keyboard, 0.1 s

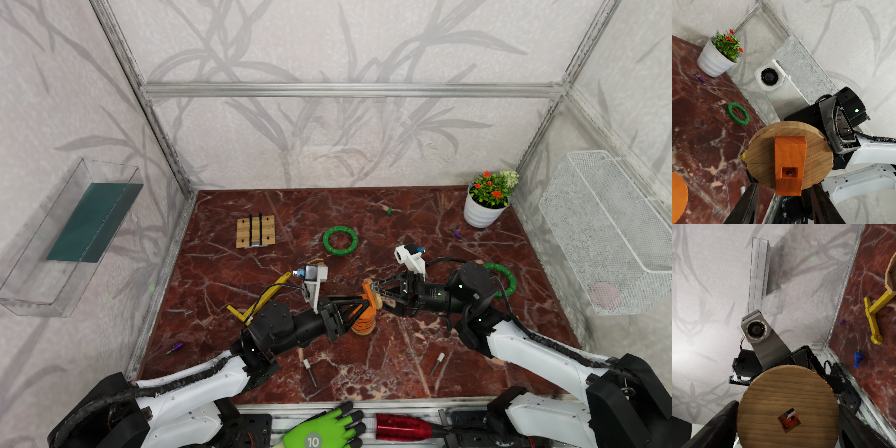R 85 638 335, -100 -1 7, 0 98 18, 66. L 53 646 319, 91 -3 41, 24 -77 -59, 37. Camera 885, 0 78 63, 100 -1 0

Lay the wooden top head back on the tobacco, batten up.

R> x7 L> d3 w1 x1
